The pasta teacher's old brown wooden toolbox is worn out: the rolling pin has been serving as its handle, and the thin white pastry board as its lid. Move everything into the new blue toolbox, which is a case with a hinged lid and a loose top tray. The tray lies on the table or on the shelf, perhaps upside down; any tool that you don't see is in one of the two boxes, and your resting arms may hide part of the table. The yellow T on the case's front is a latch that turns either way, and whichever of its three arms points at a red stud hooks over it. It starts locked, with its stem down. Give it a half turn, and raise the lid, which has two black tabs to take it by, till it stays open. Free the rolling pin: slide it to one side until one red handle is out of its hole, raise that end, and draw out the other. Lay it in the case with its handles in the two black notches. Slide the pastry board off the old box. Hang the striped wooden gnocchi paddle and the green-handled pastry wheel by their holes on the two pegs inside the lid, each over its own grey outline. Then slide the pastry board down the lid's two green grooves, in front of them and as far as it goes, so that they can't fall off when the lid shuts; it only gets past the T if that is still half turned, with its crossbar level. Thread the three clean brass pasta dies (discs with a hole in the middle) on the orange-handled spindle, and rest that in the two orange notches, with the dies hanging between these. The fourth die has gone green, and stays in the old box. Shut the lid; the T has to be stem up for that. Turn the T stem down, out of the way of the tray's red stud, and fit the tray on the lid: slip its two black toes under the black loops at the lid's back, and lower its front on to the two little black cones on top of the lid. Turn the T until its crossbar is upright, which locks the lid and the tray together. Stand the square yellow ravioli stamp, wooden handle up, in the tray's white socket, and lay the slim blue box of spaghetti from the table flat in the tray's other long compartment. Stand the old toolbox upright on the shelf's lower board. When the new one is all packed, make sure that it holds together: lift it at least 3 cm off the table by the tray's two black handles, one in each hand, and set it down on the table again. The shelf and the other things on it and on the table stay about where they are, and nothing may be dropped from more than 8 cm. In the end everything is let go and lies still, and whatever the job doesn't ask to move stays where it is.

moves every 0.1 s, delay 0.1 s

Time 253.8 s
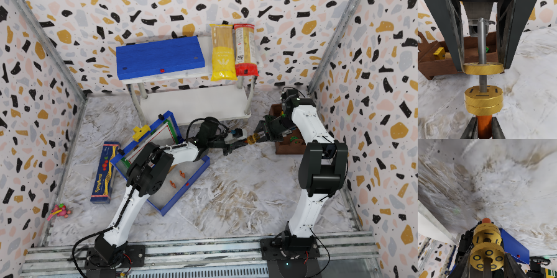C557 R548706384444582507520522405036 L541717387595527514509518402015

R498504501
R498504501
R498503502
R498503502
R499503502
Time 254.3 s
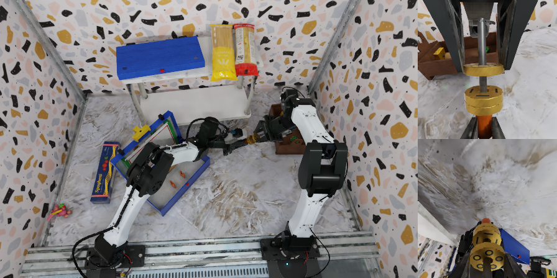C557 R548706384444583507520521404036 L541717387595526514509518402015

R499503502
R499503501
R499503501
hold
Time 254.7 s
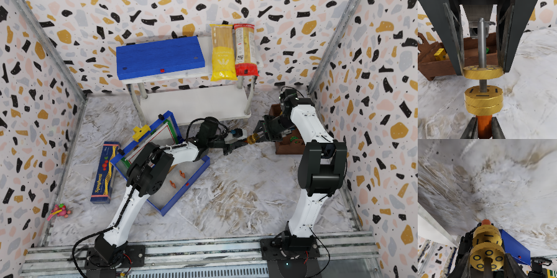C557 R548706385445583507519520404036 L541717387595526514509519402015

hold
hold
hold
R504494497499500501514 L500502500
R507488494497499501512 L500504500500501501490
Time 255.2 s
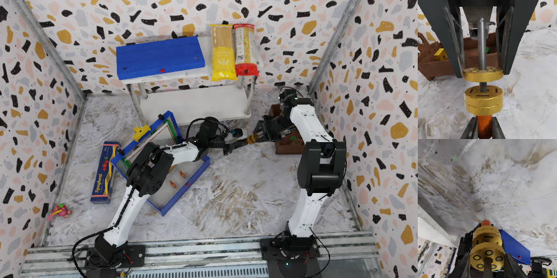C557 R548706385445583506519520404036 L541717387595526514509519402015

R511482492497499501511 L500503500
R515479491498498501500 L500503501
R519477489498497500500 L500502501
R521475489499496499500 L500502501
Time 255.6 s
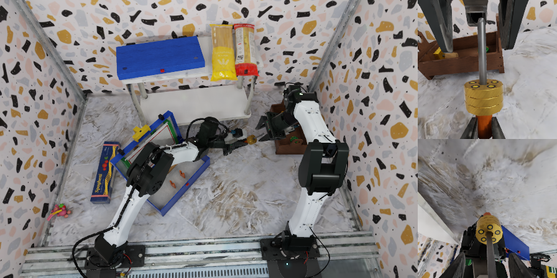C557 R552700385445583506519519404047 L541718387595527514509518402015

R524479493503492496500
R526486496505489492500
R528498500507485488500 L501503501500500501490
R528505504509483485500 L500505501
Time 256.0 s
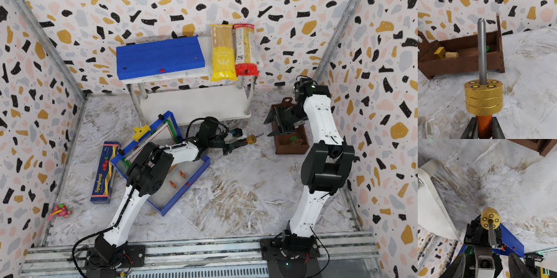C557 R558693386448585507525523406047 L541717387595527514509518402015

R528509506510482484500 L490506497495495506490
R528510508511481483500 L480507493492491511490
R526510511512482484500 L467503487489487515490
R525510513512483484500 L460493483489485517490
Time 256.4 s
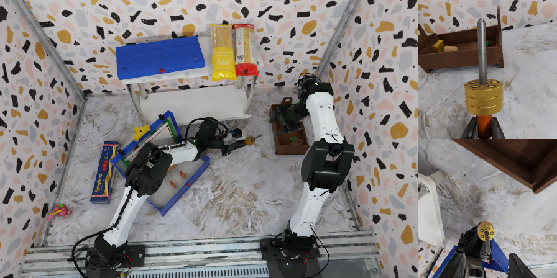C557 R564695388458590508542527414047 L538719385593533516512515402015

R521507511510486488500 L467489487492487513490
R521508512510487488500 L466491488492486513490
R521508514511486487500 L462499485490485515490
R518507513510488489500 L464510484489486515490
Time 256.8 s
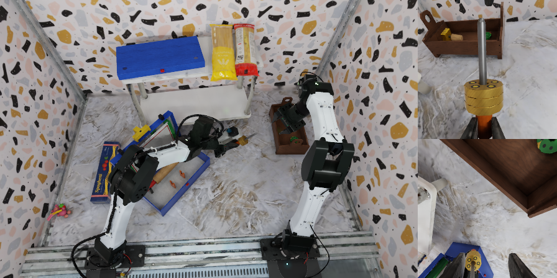C557 R569697391467594512558530424047 L528712380586546524522510403015

R518509514510487488500 L461509482488485516490
R520512514510487487500 L459507482488484516490
R518512511508488489500 L463507482489486514490
R519513512509488488500 L461505481489486515490
